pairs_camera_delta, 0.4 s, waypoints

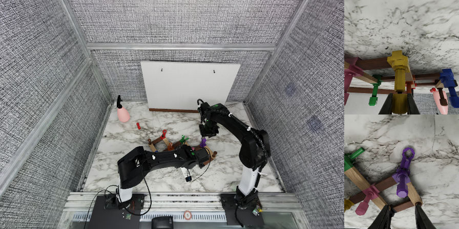R 209 136 879, 0 63 77, 100 -5 4, 36. L 45 253 837, -17 17 97, -94 26 -21, 19. Camera 886, 0 -64 -77

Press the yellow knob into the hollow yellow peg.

R: position x=+0 y=+0 z=+0 rotation rx=-0.4 ry=-0.1 rz=+0.4 grip=-1 | L: position x=+0 y=+4 z=+4 rotation rx=-0.3 ry=-0.4 rz=+0.0 grip=-14
